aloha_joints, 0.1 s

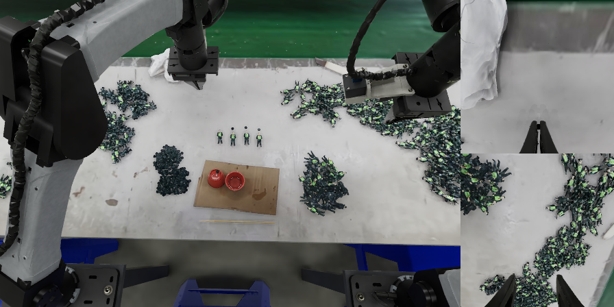R joints 5 97 79 -69 -3 -86, 313 -273 123, 5 5 -100, 100 2 6, 43. L joints -28 143 126 -73 0 -28, 430 86 27, 1 -1 -100, 0 -100 1, 5. Camera 58 -4 548, 36 3 -93, 2 -100 -2
[-0.484, 2.489, 2.207, -1.277, 0.001, -0.482, 0.06, 0.095, 1.685, 1.380, -1.208, -0.047, -1.497, 0.46]

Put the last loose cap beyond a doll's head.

[-0.487, 2.465, 2.203, -1.263, 0.004, -0.477, 0.01, 0.095, 1.685, 1.380, -1.208, -0.047, -1.497, 0.46]
